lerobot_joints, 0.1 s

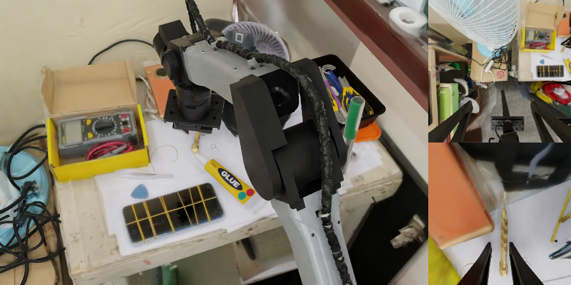R joints 9 134 108 -53 6 34, 495 -139 15, 22 -7 -97, -42 -90 -3, 30. L joints 14 78 97 -83 6 11, 278 250 289, 44 0 -90, 2 -100 1, 93. Camera -40 1 688, 58 -19 -79, -30 -95 1
{"right_j1.pos": 9.1, "right_j2.pos": 133.8, "right_j3.pos": 108.4, "right_j4.pos": -52.7, "right_j5.pos": 5.8, "right_j6.pos": 33.7, "right_grip.pos": 32, "left_j1.pos": 13.9, "left_j2.pos": 78.1, "left_j3.pos": 97.1, "left_j4.pos": -83.5, "left_j5.pos": 6.4, "left_j6.pos": 11.5, "left_grip.pos": 100}

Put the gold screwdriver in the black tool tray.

{"right_j1.pos": 9.2, "right_j2.pos": 134.5, "right_j3.pos": 108.2, "right_j4.pos": -52.5, "right_j5.pos": 6.0, "right_j6.pos": 33.8, "right_grip.pos": 32, "left_j1.pos": 13.9, "left_j2.pos": 78.1, "left_j3.pos": 97.1, "left_j4.pos": -83.5, "left_j5.pos": 6.4, "left_j6.pos": 11.5, "left_grip.pos": 100}
